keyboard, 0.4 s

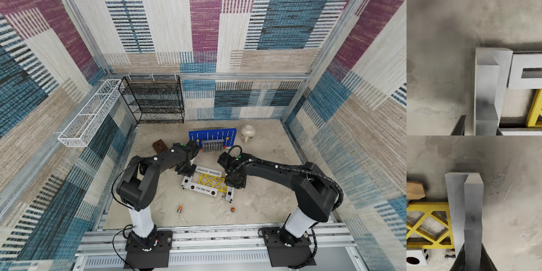R 149 756 272, 2 100 -1, 96 -2 -27, 10. L -103 770 340, -2 100 -2, 96 1 -28, 25. Camera 799, -1 77 63, 100 1 0

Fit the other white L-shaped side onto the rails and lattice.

R> a6 w2 x10 L> s1 x1
